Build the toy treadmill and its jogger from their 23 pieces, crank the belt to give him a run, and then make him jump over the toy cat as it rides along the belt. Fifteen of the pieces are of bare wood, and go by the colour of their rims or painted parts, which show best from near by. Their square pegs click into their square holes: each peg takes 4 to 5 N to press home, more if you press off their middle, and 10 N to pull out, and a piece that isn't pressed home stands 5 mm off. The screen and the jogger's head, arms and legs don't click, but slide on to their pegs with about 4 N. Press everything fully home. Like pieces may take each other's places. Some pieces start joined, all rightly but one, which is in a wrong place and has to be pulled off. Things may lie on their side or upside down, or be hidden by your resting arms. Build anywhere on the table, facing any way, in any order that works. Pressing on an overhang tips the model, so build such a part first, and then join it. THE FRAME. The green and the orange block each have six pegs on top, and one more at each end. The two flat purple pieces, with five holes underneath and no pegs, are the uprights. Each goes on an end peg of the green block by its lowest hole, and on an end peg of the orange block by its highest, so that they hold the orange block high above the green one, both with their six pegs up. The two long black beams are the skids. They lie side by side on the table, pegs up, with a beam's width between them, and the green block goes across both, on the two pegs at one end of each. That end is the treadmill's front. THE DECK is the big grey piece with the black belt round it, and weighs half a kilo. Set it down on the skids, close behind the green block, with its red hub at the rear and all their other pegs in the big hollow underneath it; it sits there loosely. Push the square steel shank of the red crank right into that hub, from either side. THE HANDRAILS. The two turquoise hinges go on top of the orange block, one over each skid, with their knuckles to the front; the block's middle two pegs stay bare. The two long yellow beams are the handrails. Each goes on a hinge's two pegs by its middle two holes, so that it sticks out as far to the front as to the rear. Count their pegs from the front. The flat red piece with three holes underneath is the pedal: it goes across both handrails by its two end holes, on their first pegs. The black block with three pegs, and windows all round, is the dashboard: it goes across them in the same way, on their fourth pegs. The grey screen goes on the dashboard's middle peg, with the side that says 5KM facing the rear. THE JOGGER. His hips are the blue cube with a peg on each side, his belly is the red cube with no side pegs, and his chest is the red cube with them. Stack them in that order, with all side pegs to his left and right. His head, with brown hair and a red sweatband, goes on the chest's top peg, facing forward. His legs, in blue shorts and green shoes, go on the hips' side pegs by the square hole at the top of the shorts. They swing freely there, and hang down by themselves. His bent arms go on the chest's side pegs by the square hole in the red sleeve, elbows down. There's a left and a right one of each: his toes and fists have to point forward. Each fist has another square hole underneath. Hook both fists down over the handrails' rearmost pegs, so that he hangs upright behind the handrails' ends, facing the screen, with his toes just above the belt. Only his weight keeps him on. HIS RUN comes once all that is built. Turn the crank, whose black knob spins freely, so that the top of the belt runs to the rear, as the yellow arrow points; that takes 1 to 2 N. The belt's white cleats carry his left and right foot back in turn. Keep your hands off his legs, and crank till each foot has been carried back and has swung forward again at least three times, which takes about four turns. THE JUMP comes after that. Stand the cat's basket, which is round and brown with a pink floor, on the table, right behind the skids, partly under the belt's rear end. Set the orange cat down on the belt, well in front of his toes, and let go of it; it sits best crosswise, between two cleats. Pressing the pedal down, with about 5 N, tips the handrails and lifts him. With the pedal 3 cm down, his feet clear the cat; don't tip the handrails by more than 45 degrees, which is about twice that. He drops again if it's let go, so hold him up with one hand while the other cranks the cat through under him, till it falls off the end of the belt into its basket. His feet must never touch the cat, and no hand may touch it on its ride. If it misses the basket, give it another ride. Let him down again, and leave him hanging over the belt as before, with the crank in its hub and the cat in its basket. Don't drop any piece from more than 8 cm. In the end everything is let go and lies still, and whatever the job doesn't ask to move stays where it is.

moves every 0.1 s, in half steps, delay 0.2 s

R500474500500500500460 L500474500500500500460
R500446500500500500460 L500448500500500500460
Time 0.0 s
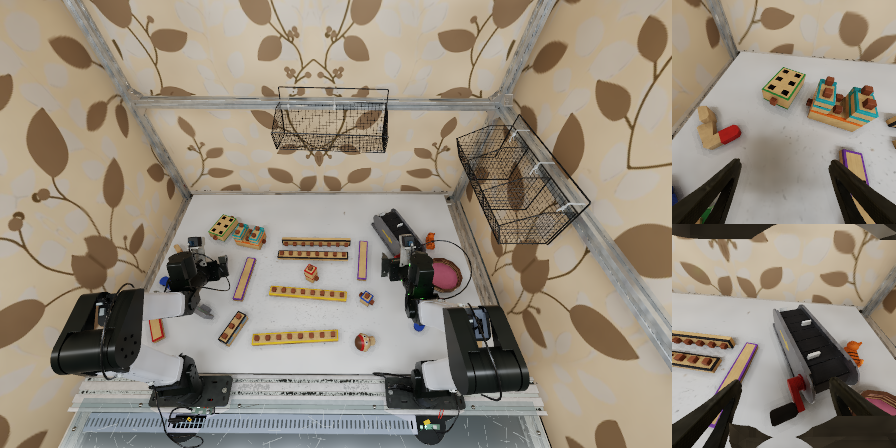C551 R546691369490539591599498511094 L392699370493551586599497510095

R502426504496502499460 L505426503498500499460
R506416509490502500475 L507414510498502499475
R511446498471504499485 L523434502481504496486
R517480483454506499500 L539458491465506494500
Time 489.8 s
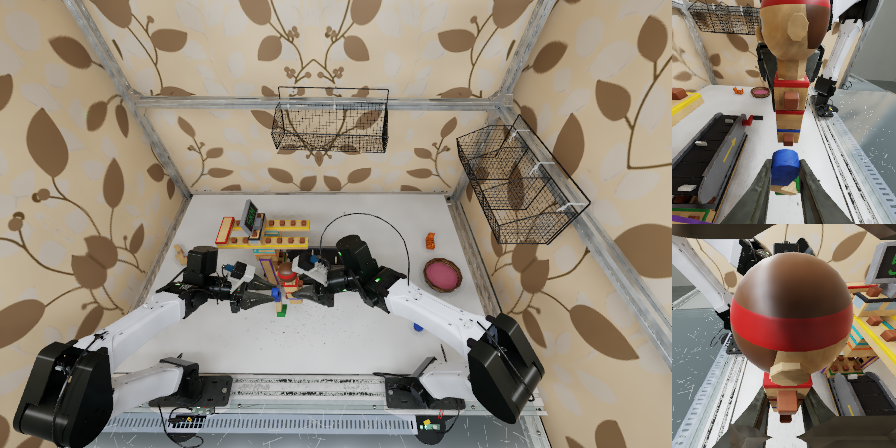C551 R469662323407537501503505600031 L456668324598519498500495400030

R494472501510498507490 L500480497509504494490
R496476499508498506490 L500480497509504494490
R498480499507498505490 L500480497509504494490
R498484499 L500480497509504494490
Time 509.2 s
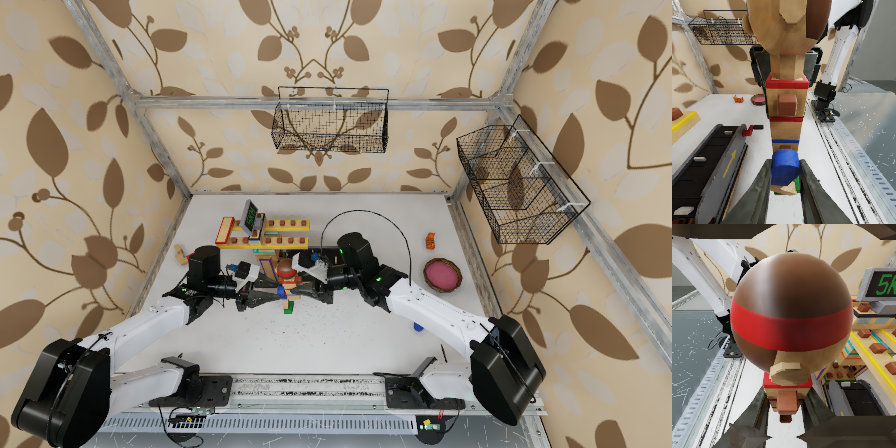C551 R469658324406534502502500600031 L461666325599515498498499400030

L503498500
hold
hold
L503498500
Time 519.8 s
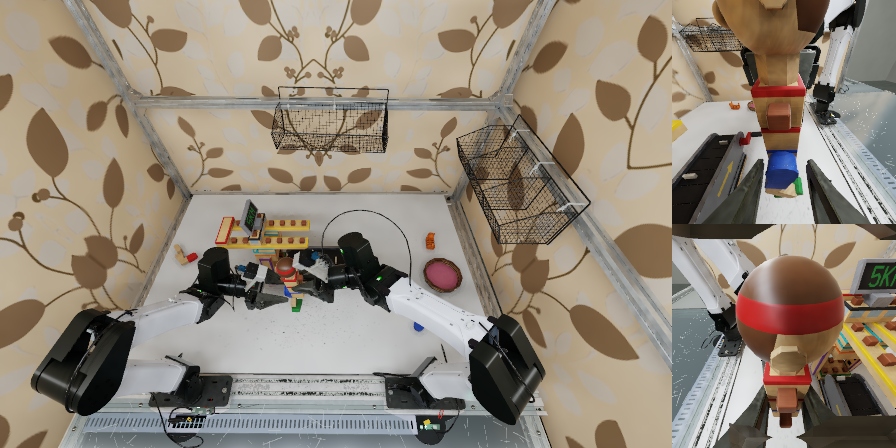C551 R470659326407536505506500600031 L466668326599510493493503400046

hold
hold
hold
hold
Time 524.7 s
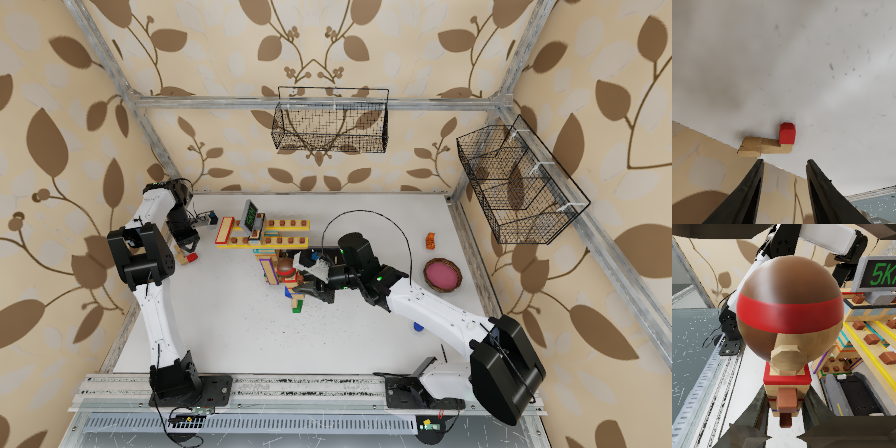C551 R470660326407536505506501600031 L367702383487599491565502424046

L499518492491504499500
L498518489491502499500
L498518489491502499500
L498518489491502499500
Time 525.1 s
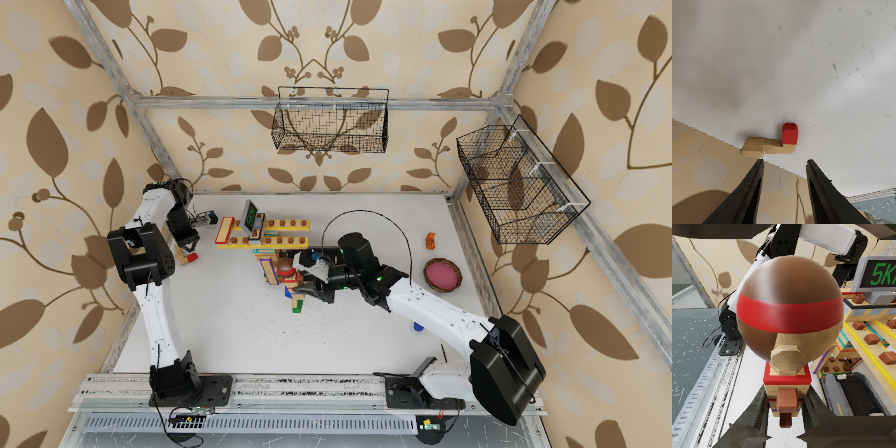C551 R470660326407536505506501600031 L367702384487599492564502423046

L498518489491502499500
L499518487491502499500
L499518487491502499500
L499518487491502499500
L501518488491502499500
L501518488491500499500
L501518488491500499500
L501518488491500499500
L501518488491500499500
L501518488491500499500
L500516490491500499500
L501510491494500498500
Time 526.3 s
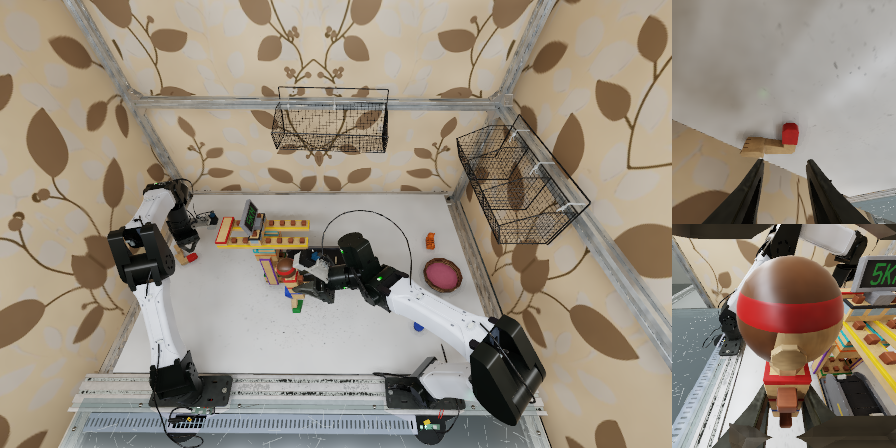C551 R470660326407536505506501600031 L367703384486599491564502423046

L500500493
L501494496
L501494496
L500494497
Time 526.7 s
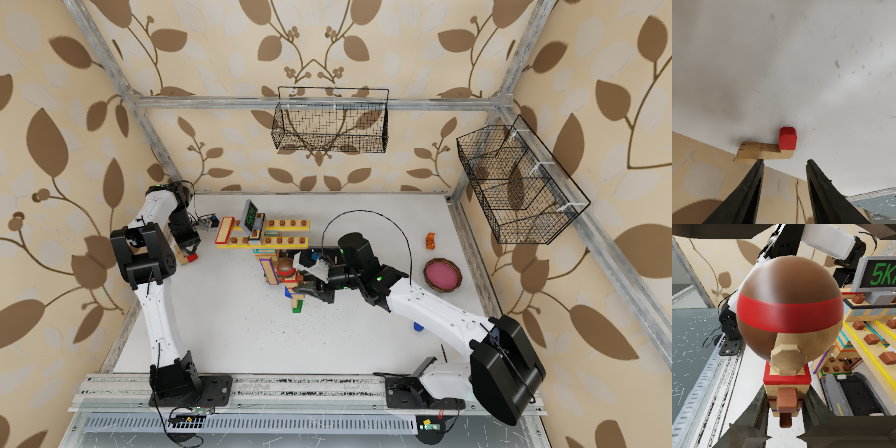C551 R470660326407536505506501600031 L367705383487598488564500423046

L497512493
L495526489
L492536487
L492518497
L491508509507502500500
L494506513509504501500
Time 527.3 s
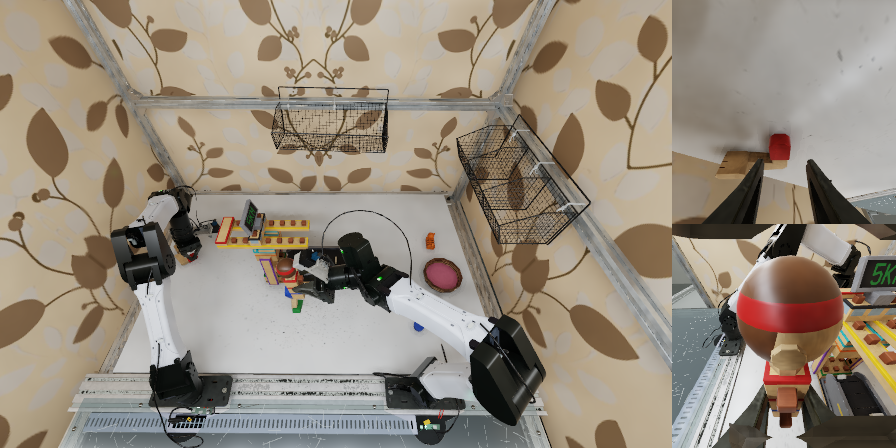C551 R470660326407536505506501600031 L367711379488598484564496424046

L496508509507504500500
L497510505
L495508507506502502500
L495508507
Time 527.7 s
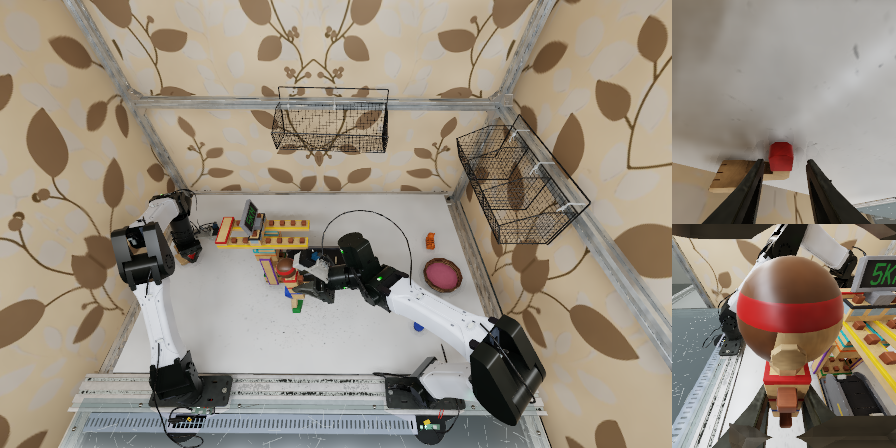C551 R470660326407536505506501600031 L366714380487598486563497423046

L494508505
L495502507
L495498507
L497496505
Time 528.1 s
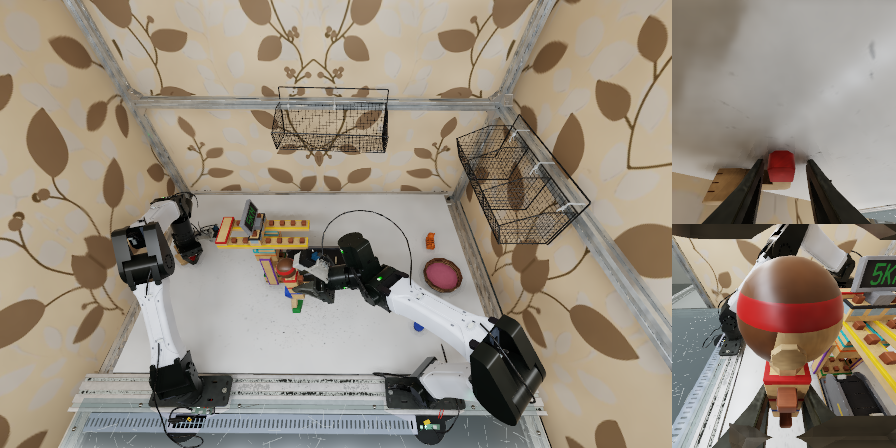C551 R470660326407536505506501600031 L366716380487598486563498423046

L497496505504500501460
L497496505504500501460
L499496502503500500475
L500496500501500498478
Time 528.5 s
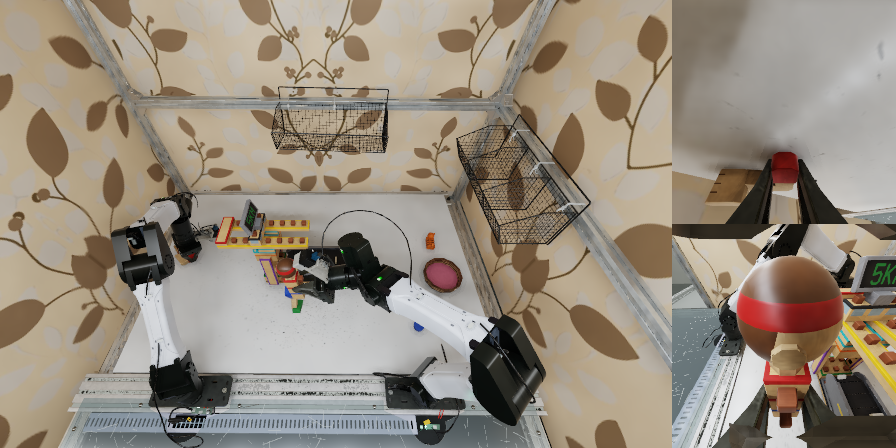C551 R470660326407536505506501600031 L365716380486598487563499423023

L500496500501500498479
L500496500501500498479
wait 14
L503472500
L502444501
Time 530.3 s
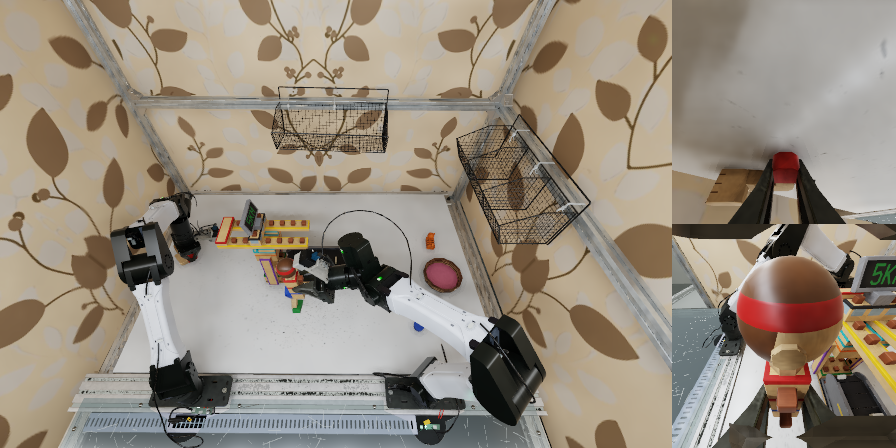C551 R470660326407536505506501600031 L365716380487598488563499423023

L502408501
L501376508506500502490
L520368517522500496490
L540374519534500490490
L569372524551502480490
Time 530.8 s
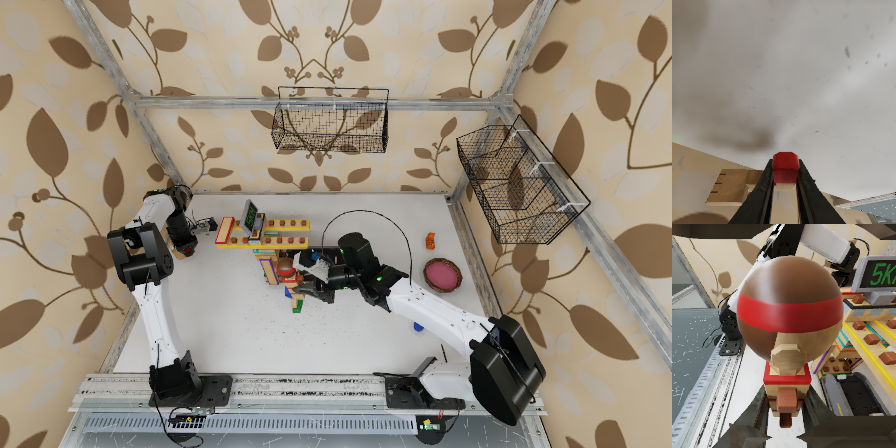C551 R470660326407536505506501600031 L366704382489599491564500423023

L589372537566502473490
L604364544576506469490
L612352553586508465490
L617346546589514465490
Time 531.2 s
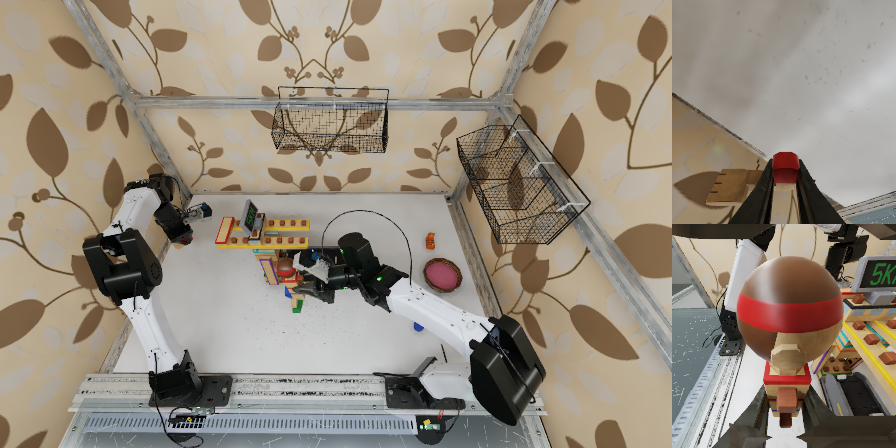C551 R470660326407536505506501600031 L376684381501599516564511424023

L616344534587518464490
L616344516586522463490
L615344504586526463490
L616346485583532466490
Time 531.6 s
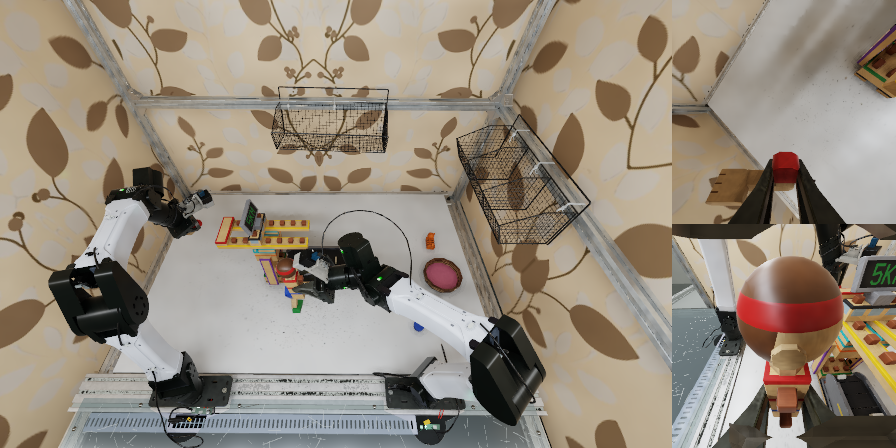C551 R470660326407536505506501600031 L392663380519584551563529428023

L614346471582536468490
L614350451581542469490
L611356434580544471490
L609372416576548473490
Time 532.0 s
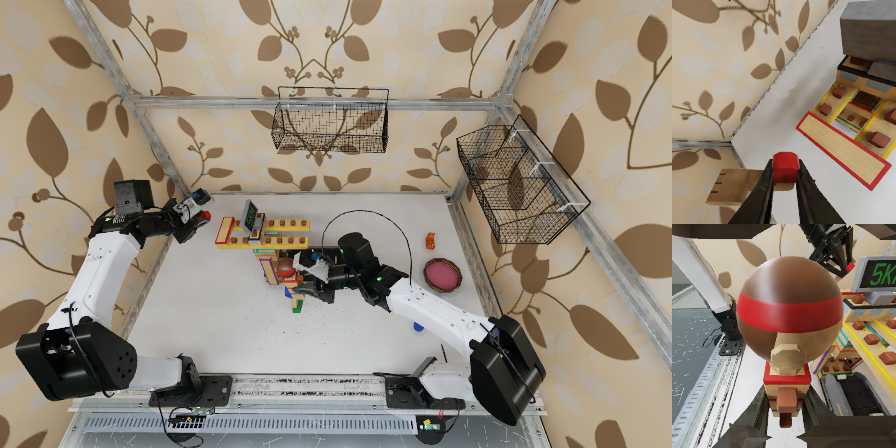C551 R470660326407536505506501600031 L408645370541557572559544432023

L608380400573552476490
L599398392568554480490
L594412385566554483490
L580446405549550486490
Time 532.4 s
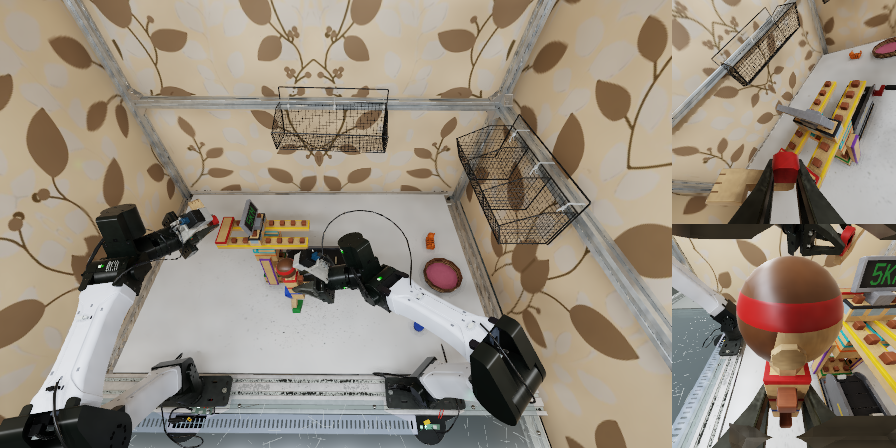C551 R470660326407536505506501600031 L424632353563526573550558436023

L570472422534544487490
L574510427516550484490
L580546422500558483490
L582568406490566483490
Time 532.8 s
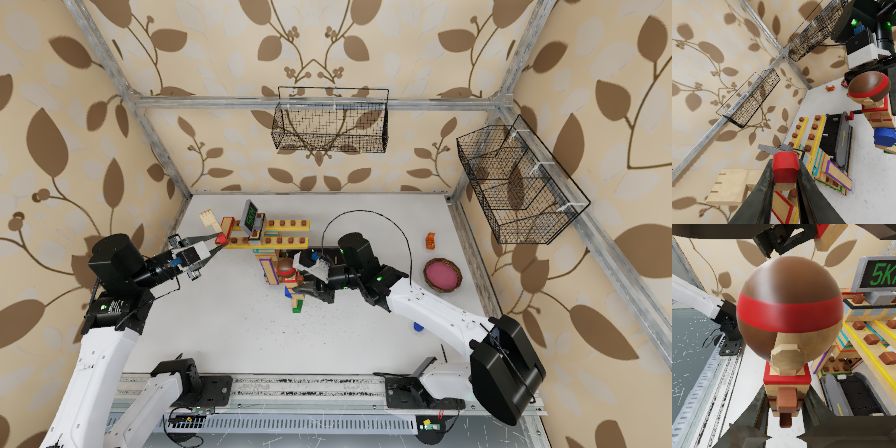C551 R470660326407536505506501600031 L435630337581509558539566436023

L575570394487568484490
L563574390477566484490
L551584391467564484490
L534580401459558485490
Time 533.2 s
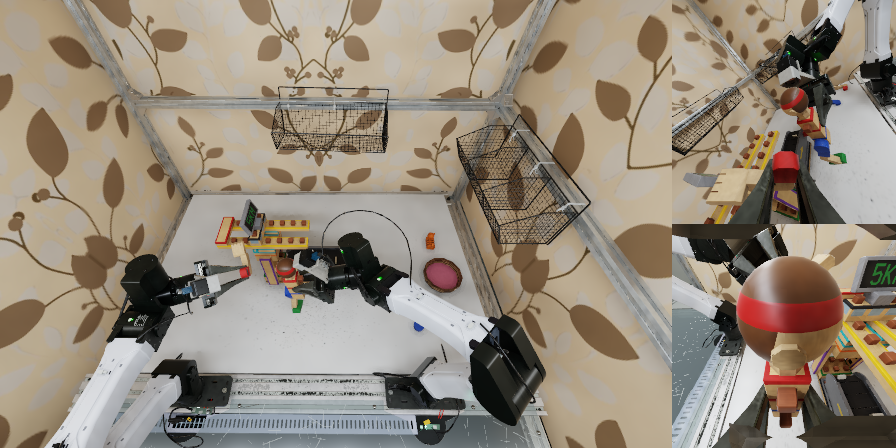C551 R470660326407536505506501600031 L446645324595508531522554419023

L523576406454552489490
L510556441456534493490
L504546471458520497490
L493552495444504502490
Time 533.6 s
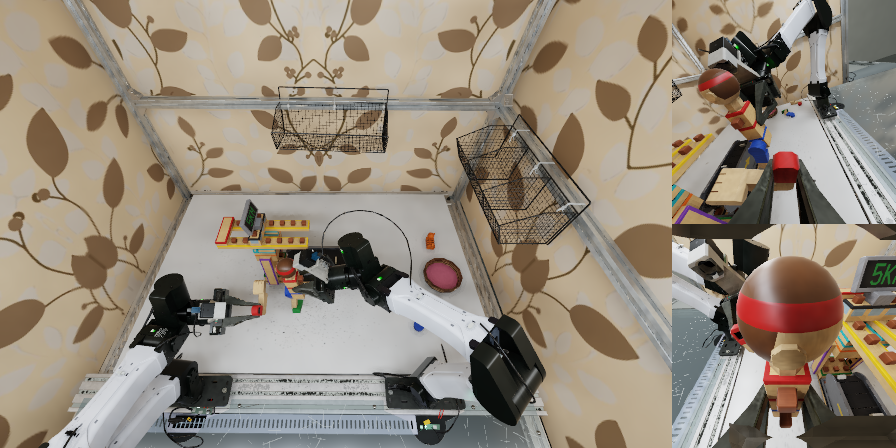C551 R470660326407536505506501600031 L451662308600505502500530405023

L487564505429494506490
L486550512439492506490
L490530515453494504490
L500472544487500501490
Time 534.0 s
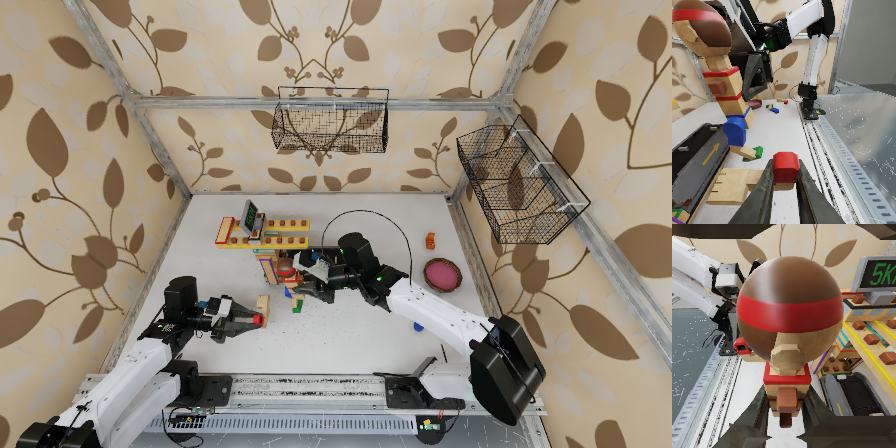C551 R470660326407536505506501600031 L449673307600507499499493400023

L508424579512502496490
L513394603528506495490
L518388606533506492490
L528412574527512493490
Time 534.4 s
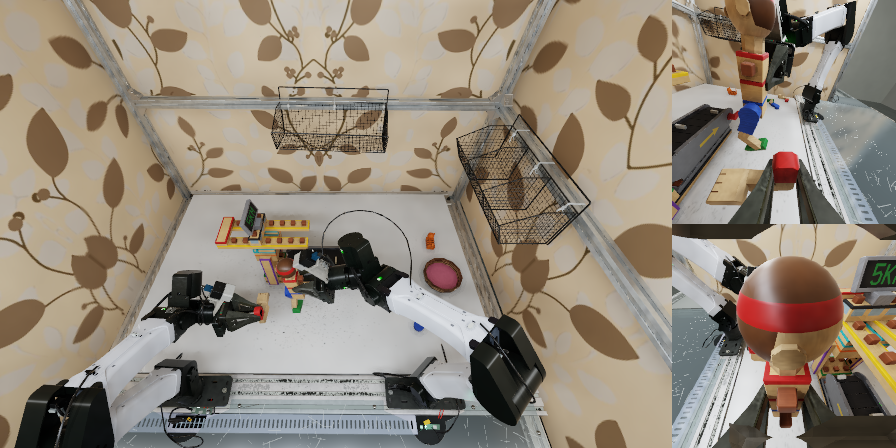C551 R470660326407536505506501600031 L449668317600507500501486401023

L537438544519518494490
L546460518513516495490
L549466510511512495490
L536472508512506496490
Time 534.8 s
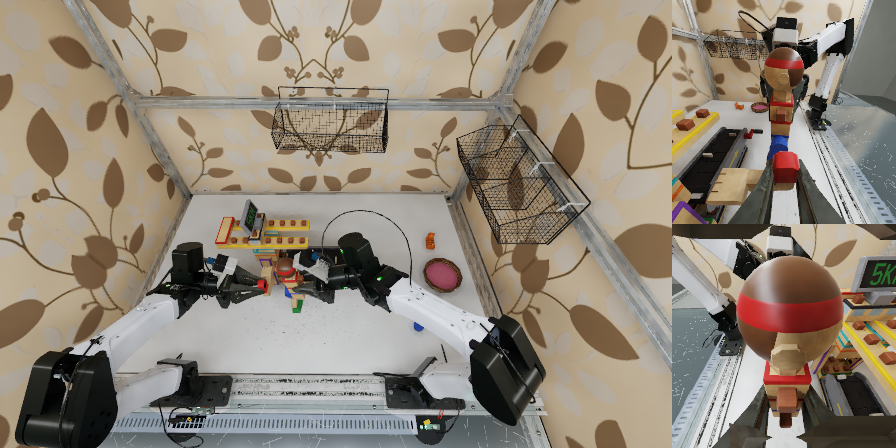C551 R470660326407536505506501600031 L453659325600505494494493400023

L522480513510500500490
L512486518508496499490
L508490516507496500490
L508490516507496500490
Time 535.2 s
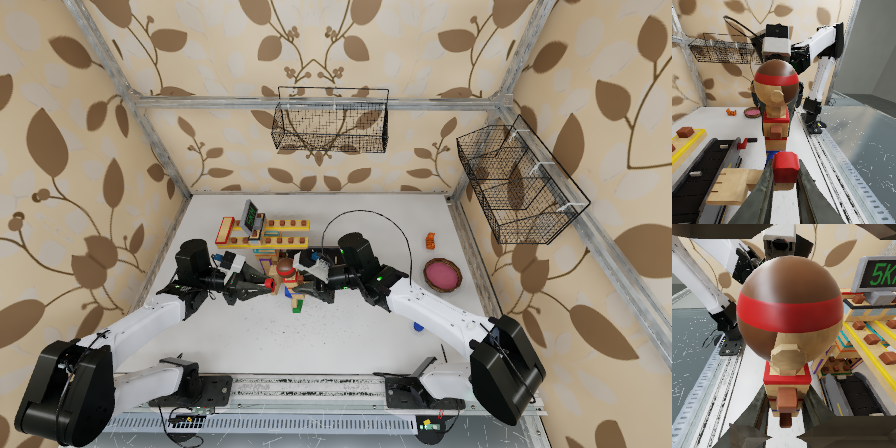C551 R470660326407536505506501600031 L457657324599503490490495401023

L508494513507496500490
L508494513507496500490
L508494513507496500490
L508494513507496500490
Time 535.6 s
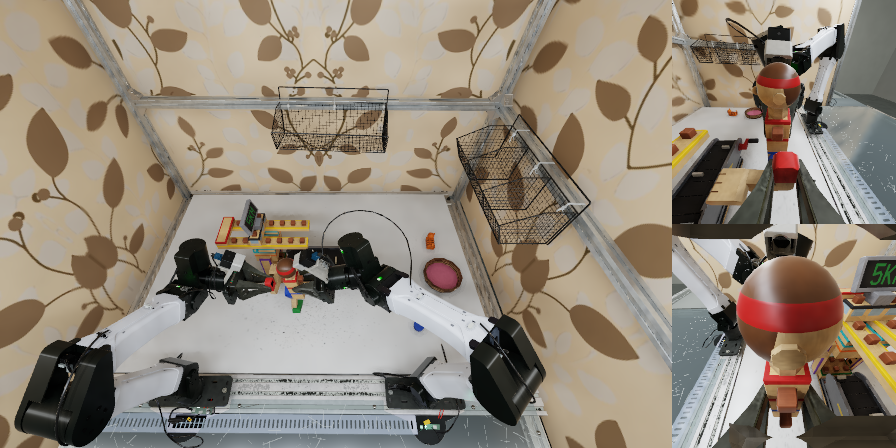C551 R470660326407536505506501600031 L457656325599503490490495401023

L506494512507498500490
L506496512507498500490
L507496510507498500490
L507496510507498500490
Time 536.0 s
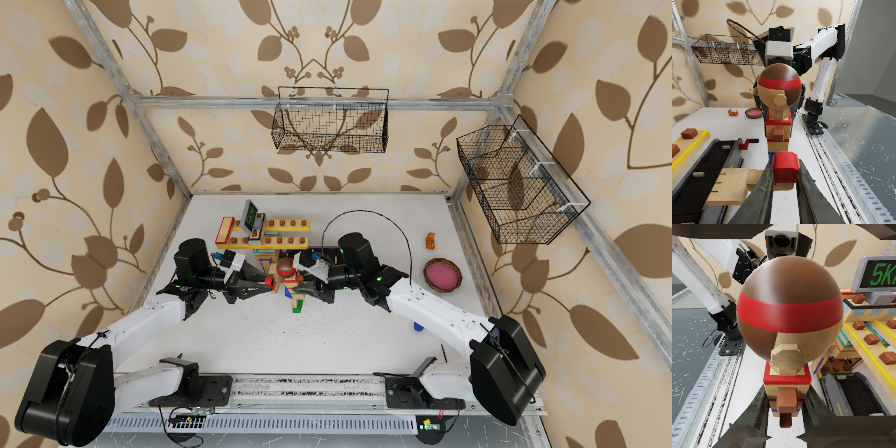C551 R470660326407536505506501600031 L457656325599503490491495401023

L507496510507498500490
L507496510507498500490
L506496512507498500490
L506496512507498500490
L507494510507498500490
L507494510507498500490
L507494510507498500490
L506494509507498500490
L506492509507498500490
L506492509507498500490
L506492509507498500490
L506494509506498499490
L506492509506498499490
L506494509
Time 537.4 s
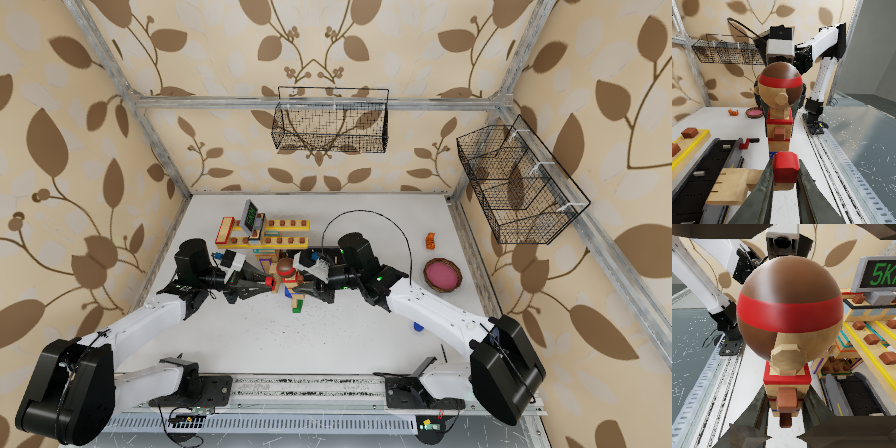C551 R470660326407536505506501600031 L457656325600504491491496401023

L505496506
L505498506
L504498505
L504498505
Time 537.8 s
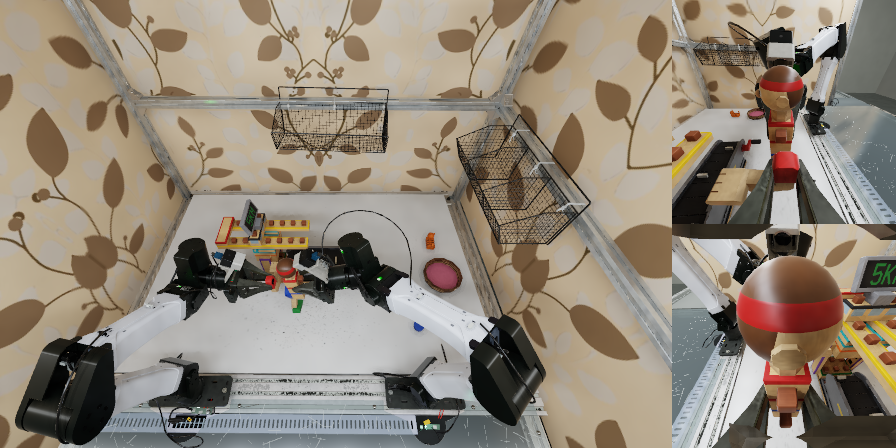C551 R470660326407536505506501600031 L457656326600503491491497400023

L504500505
L504500505
L509498504
L515496506
L520494507502498501490
L521492508
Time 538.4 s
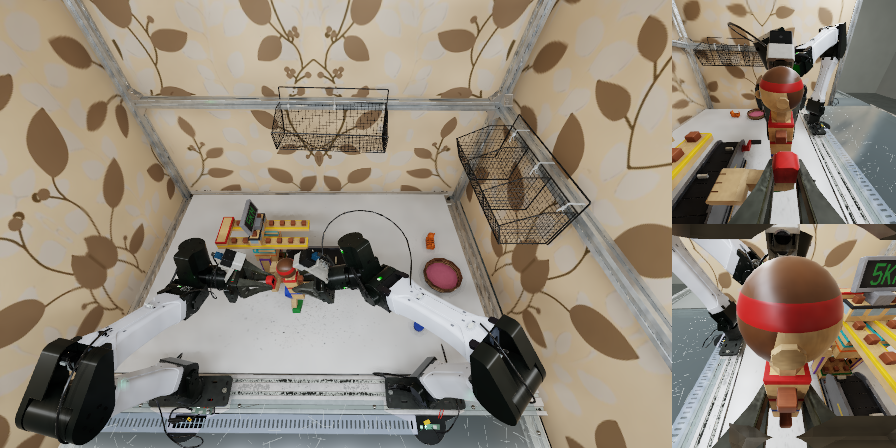C551 R470660326407536505506501600031 L458656326600503491491497400023

L520490510
L516488512
L511488513504496501490
L508488513504496501490
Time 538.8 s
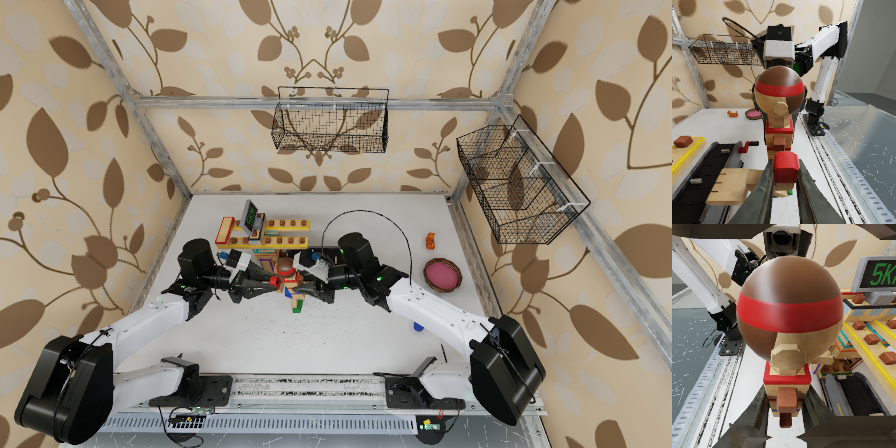C551 R470660326407536505506501600031 L460656325599504490491496401023

L506488512
L506490509
L504490508
L504490508
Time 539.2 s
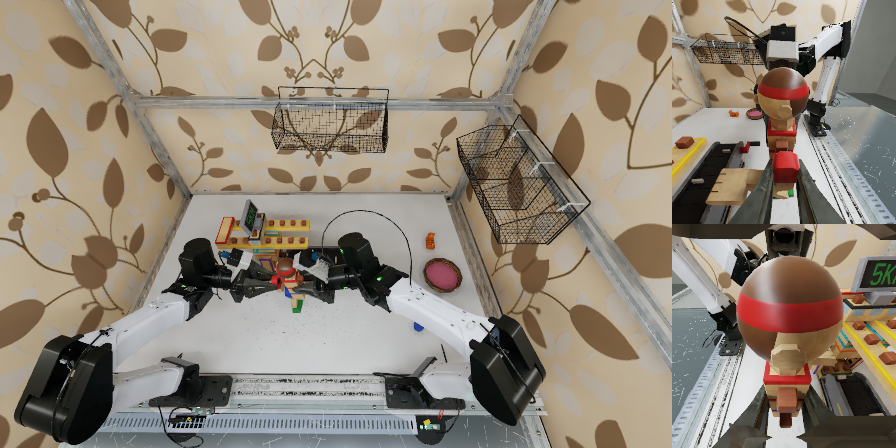C551 R470660326407536505506501600031 L461655326600505492492496400023

L505490506
L505490506506498499490
L505490506506498499490
L505490506506500499490
L505488506506500499490
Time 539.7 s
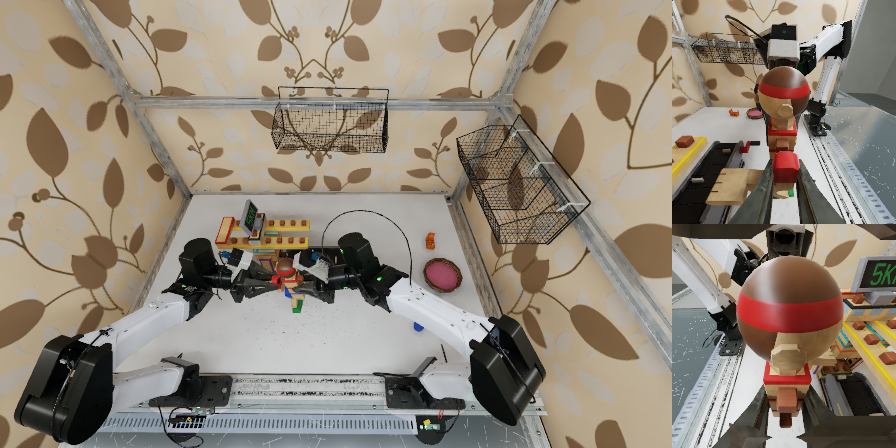C551 R470660326407536505506501600031 L461656326600505492492495400023

L505488506506500499490
L505488506506500499490
L505488506506500499490
L505490506506500499490
L503492507
L501496506
L502498504
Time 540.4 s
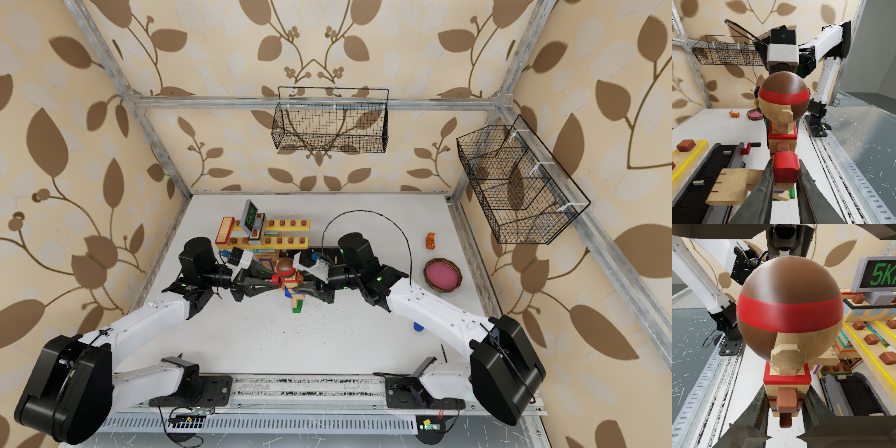C551 R470660326407536505506501600031 L461655326600505491492497400023

L502498504
L502498504
L500498503
L499498504
L500498503
L500498503
L500498503
L502498504
L505498503
L505498503
L503498502
L502496504
L500496503
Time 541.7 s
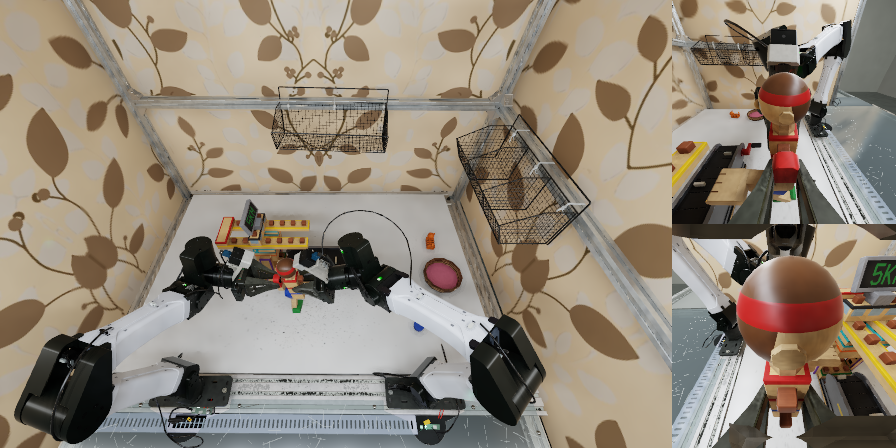C551 R470660326407536505506501600031 L462655326600505492492497400023

L500496503
L500496503
L500496503
L500496503
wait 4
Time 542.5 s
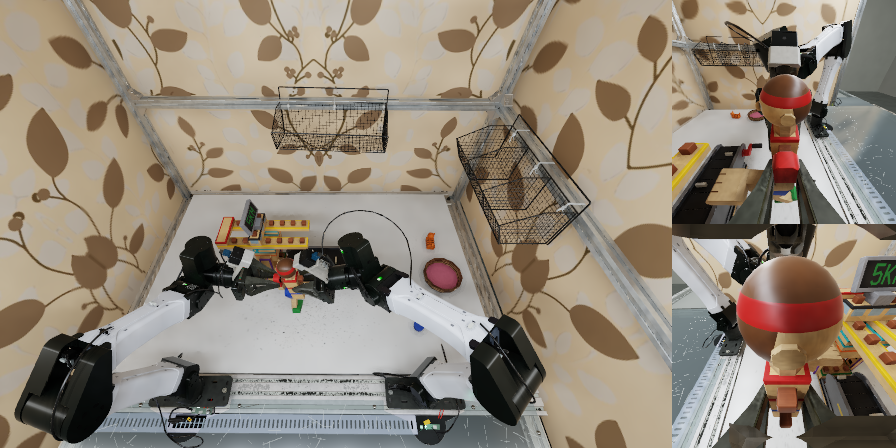C551 R470660326407536505506501600031 L462654327600505492492498400023

hold
L503500500
L506500499
L506500499
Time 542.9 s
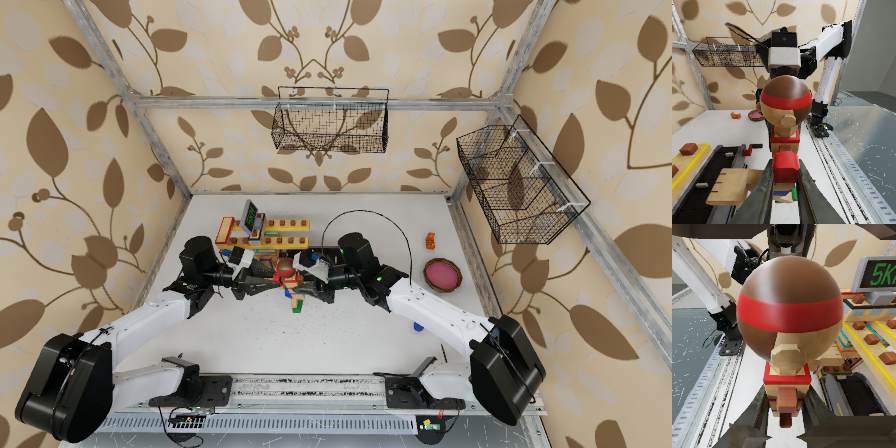C551 R470660326407536505506501600031 L462654327600505492492498400023

hold
hold
hold
R496500499502498501490 L505498496
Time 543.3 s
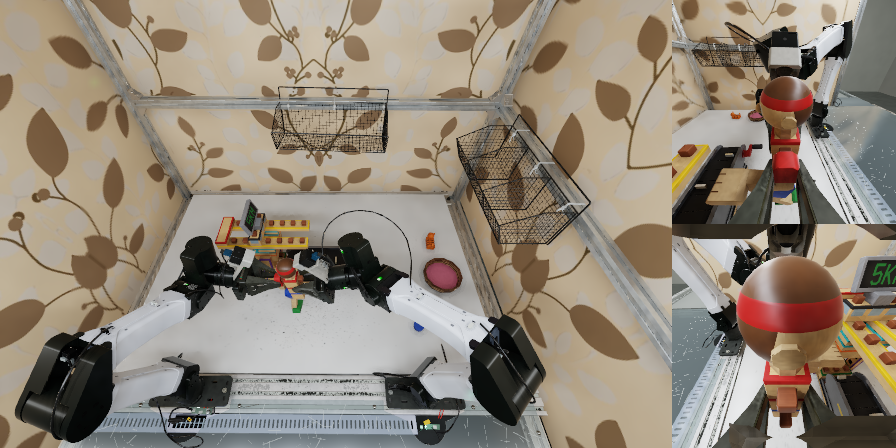C551 R470660326407536505506501600031 L463654327600505492492498400023

R492500497 L511496495503502500490
R489500495502496501490 L516492492504504498490
R489500492502494501490 L516490492504504498490
R484500491500494503490 L519488491505506496490
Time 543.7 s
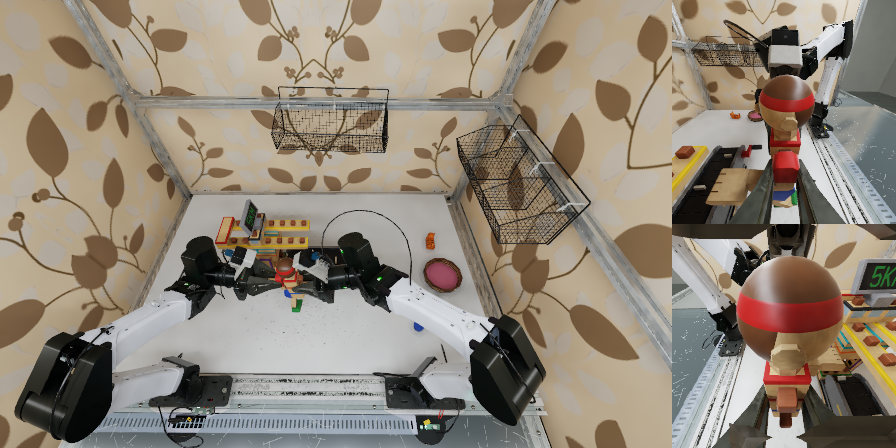C551 R470659326407536505505500600031 L463654326600505492492498400023

R483500490502492504490 L521486488507506497490
R484500491502494501490 L516488492507506497490
R483500490503492502490 L515488489507506497490
R483500490502492504490 L515488489507506497490
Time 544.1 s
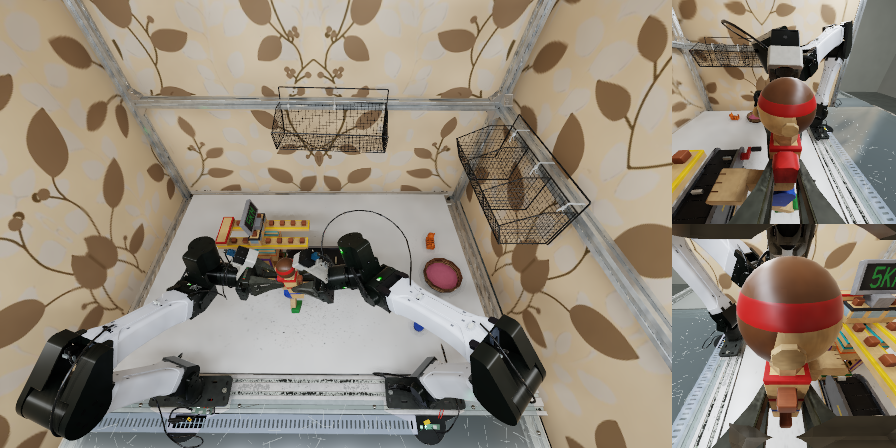C551 R469659326407536505505500600031 L464654326600504491491498400023

R483498490502492504490 L515486489507506497490
R483500490502492504490 L515486489507506497490
R489500492502494501490 L511490491506504499490
R493502495502496501490 L506494495504502498490
R497502498500498500490 L505496496503502500490
R497502498 L505496496
R495502497 L505496496
R495502497 L505496496
R495502497 L505496496
R495502497 L505496496
R495502497 L505496496
R495502497 L505496496
R495502497 L505496496
R498502499 L501498498501500498490
R502500501500500500490 L500500500500500500490
L500500500500500500518
L500500500500500500518
L500500500500500500516
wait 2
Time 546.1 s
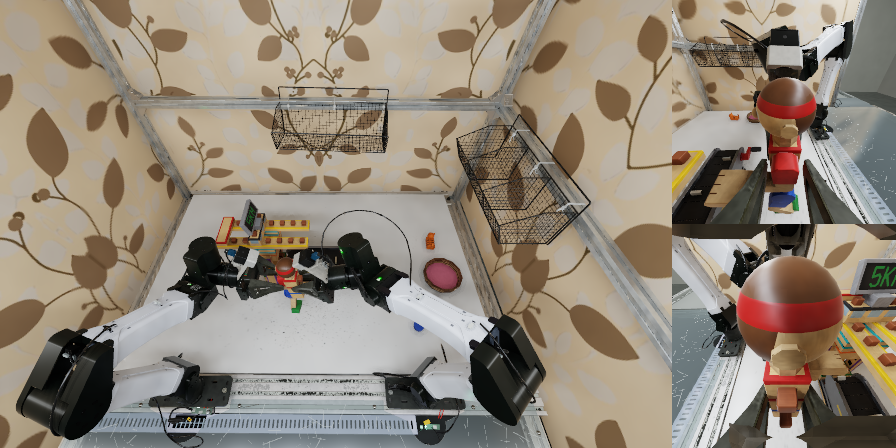C551 R470659326407536505506500600031 L465654326600504491491498400040

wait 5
L497492500500498510518
L493486500502498521518
L491480499505496528509
L487492491503496534500
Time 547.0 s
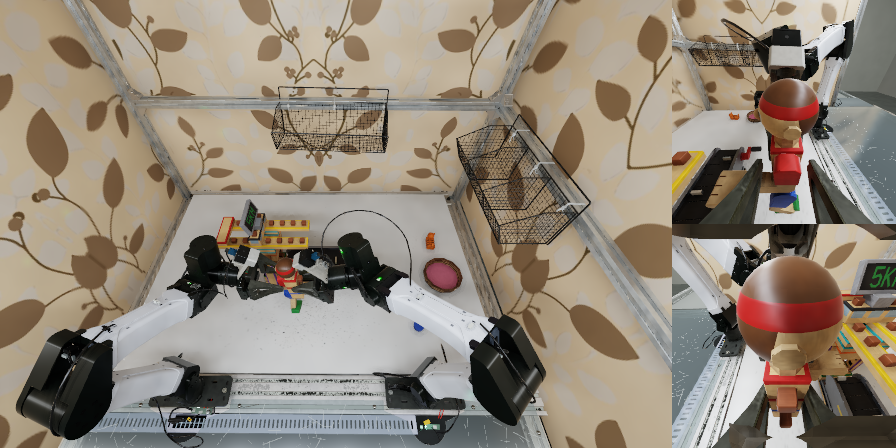C551 R469659326407536505505500600031 L465651328599507492492499400057

L484522484494496530500
L487538481487498522500
L488540482487500515500
L492528487490500507500
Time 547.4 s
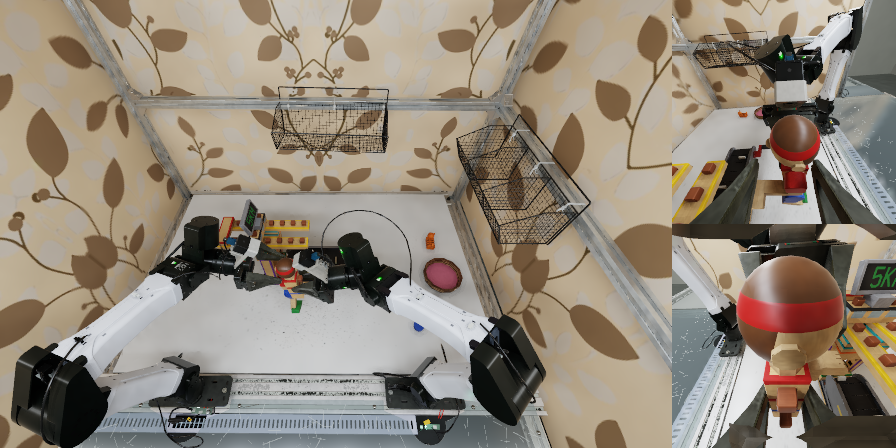C551 R469659326407536505505500600031 L464647328598518494494504400058

L494516491494500505500
L495512494
L495510494
L496508495
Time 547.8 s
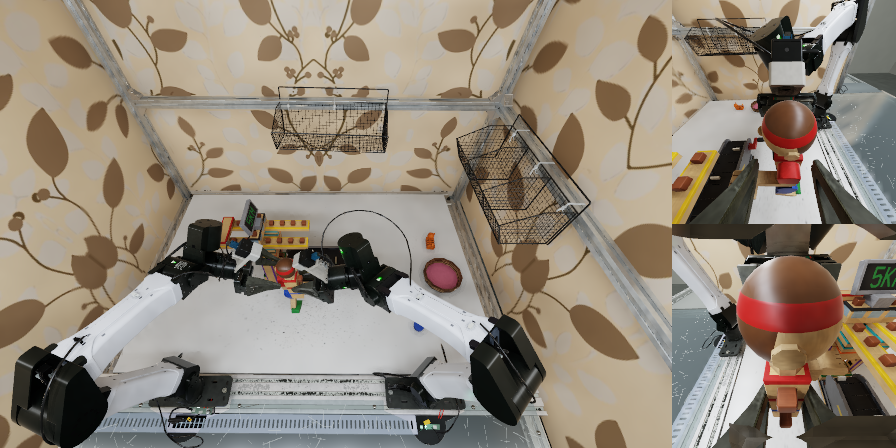C551 R469659326407536505505500600031 L464649327598521494494501400058

L496506495
L496506495
L496506495
L496506495
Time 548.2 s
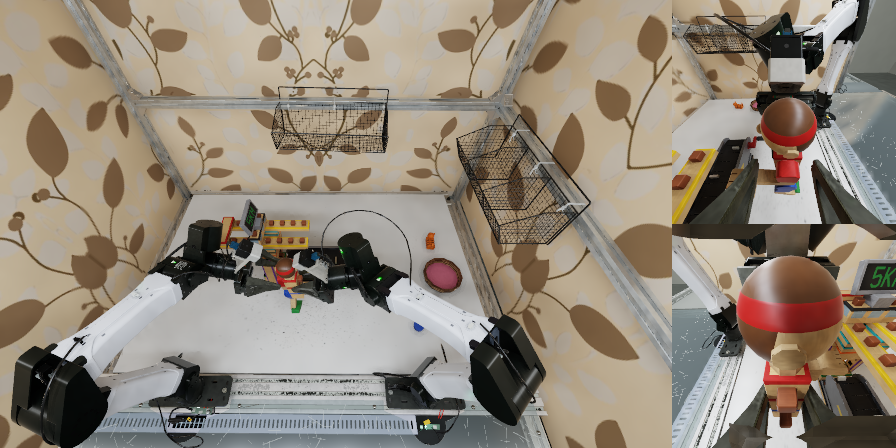C551 R470659326407536505505500600031 L464649327597522494494500400058

L496506495
L496506495
L498504496
L498504496
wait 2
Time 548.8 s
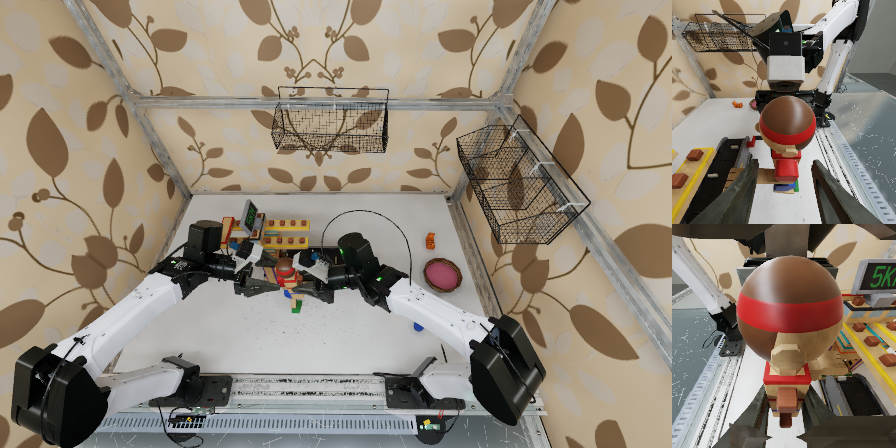C551 R470659326407536505505500600031 L464650327597522494493499400058

hold
L501504498
L504504498
L514506498
L521508498
L524510497
L524508497
L522506501
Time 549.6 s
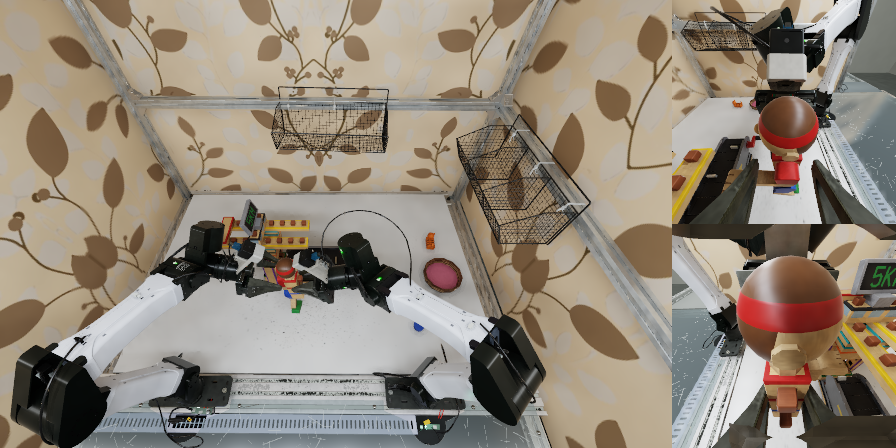C551 R470659326407536505505500600031 L466651326597523493493499400058

L522506501
L523506502
L518508503
L512508504
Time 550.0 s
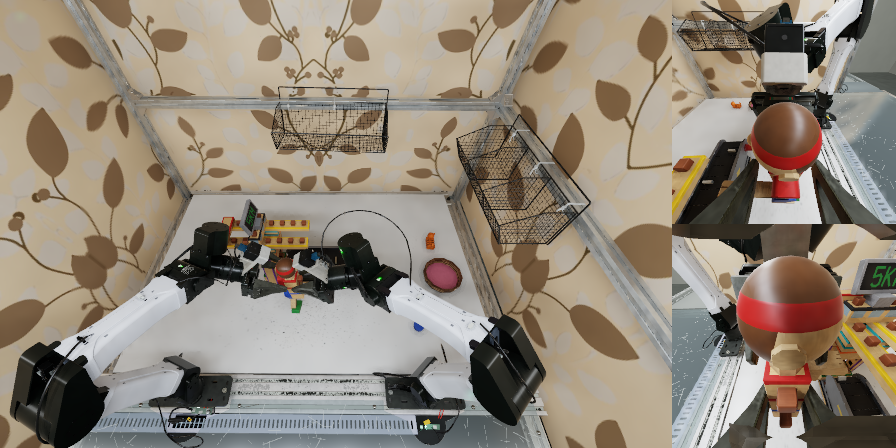C551 R470659326407536505505500600031 L468651326597522494493500400058

L508508503
L506510499498500499460
L506510499498500499460
L506510499498500499471
